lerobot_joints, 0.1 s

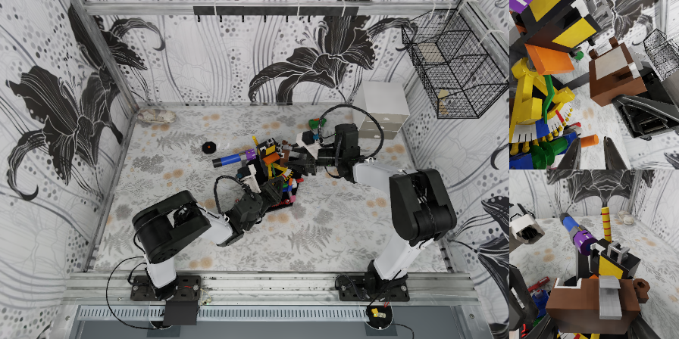R joints 13 102 54 15 -60 -29, 373 -69 161, 22 94 -27, 98 -22 2, 60. L joints -56 104 32 62 -19 -65, 300 -31 128, 80 -58 -16, -18 -49 85, 19. Camera -125 39 903, 52 1 -86, 0 -100 -1
{"right_j1.pos": 13.3, "right_j2.pos": 102.4, "right_j3.pos": 54.4, "right_j4.pos": 15.5, "right_j5.pos": -59.9, "right_j6.pos": -29.5, "right_grip.pos": 65, "left_j1.pos": -55.8, "left_j2.pos": 104.4, "left_j3.pos": 32.2, "left_j4.pos": 61.8, "left_j5.pos": -18.8, "left_j6.pos": -65.4, "left_grip.pos": 21}

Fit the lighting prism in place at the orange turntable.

{"right_j1.pos": 14.2, "right_j2.pos": 103.2, "right_j3.pos": 54.5, "right_j4.pos": 17.6, "right_j5.pos": -58.5, "right_j6.pos": -27.3, "right_grip.pos": 21, "left_j1.pos": -55.8, "left_j2.pos": 104.4, "left_j3.pos": 32.2, "left_j4.pos": 61.8, "left_j5.pos": -18.8, "left_j6.pos": -65.4, "left_grip.pos": 21}
